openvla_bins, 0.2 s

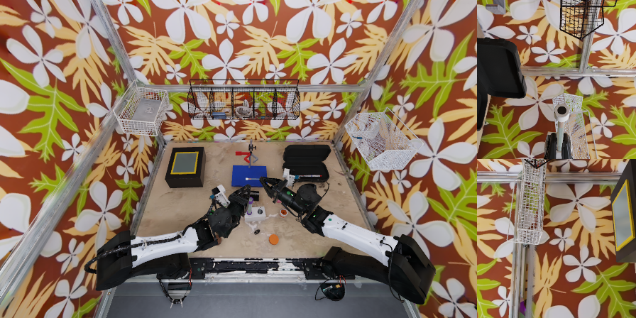R 96 83 738, -76 -51 41, 0 63 78, 4. L 36 117 717, 50 -67 55, -1 -63 -77, 24. Camera 896, -1 -63 -78

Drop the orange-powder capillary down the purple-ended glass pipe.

128 128 128 128 128 128 5 128 128 128 128 128 127 66
